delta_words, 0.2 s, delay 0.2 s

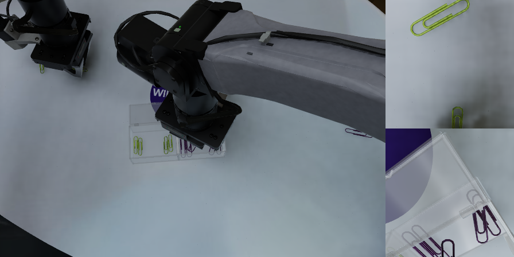R 9 525 188, 3 100 -2, 87 -3 -49, 9. L -213 546 334, -1 100 -3, 21 3 98, 24. Camera 567, 0 93 36, 100 0 0

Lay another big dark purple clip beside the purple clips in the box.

R left 3 down 14 away 3 ccw 11 tipleft 1 close 5 L right 1 down 12 away 6 tipaway 1 cw 1 close 1
